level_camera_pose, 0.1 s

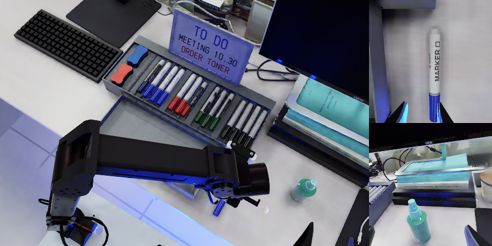R 305 702 79, 30 8 95, 94 17 -31, 88. L 98 791 203, 13 97 20, 86 -1 -51, 28. Camera 867, 0 90 43, 100 0 0
R576676270530508595594517469088 L524698301513597520586499449028

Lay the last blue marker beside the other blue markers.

R576676270530507595594517469088 L525698300513597521586500449029
